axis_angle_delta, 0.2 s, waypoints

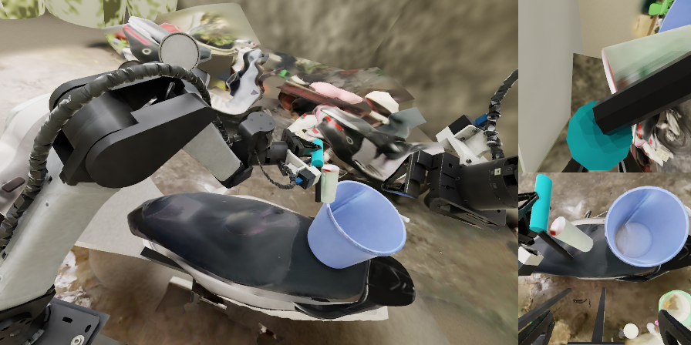R 281 -278 1314, 48 1 -88, -2 -100 -2, 93. L 450 -152 1206, 45 -89 12, -11 -18 -98, 27. Camera 9 5 1504, 70 -8 -70, 20 -93 32

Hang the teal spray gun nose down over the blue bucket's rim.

right position: 0.0 0.0 0.0
left position: 0.0 -4.3 1.3; rotation: 0.25 -0.79 -0.56 16.9; gripper: 0.0
